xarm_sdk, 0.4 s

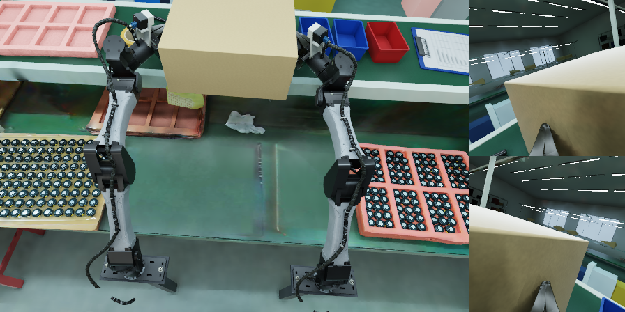R 625 -151 466, 68 67 31, 60 -75 28, 0. L 622 226 470, 70 -66 28, -61 -75 -25, 0. Camera -115 0 977, 51 1 -86, 6 -100 3
right.set_servo_cartesian([624.5, -151.3, 466.4, 42.1, -64.9, 179.7])
right.set_gripper_position(0)
left.set_servo_cartesian([622.2, 225.9, 470.2, -41.6, -68.2, -179.6])
left.set_gripper_position(0)

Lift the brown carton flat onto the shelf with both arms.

right.set_servo_cartesian([629.6, -176.6, 449.5, 41.7, -68.9, 180.4])
left.set_servo_cartesian([629.7, 246.4, 445.0, -43.4, -72.5, -178.9])
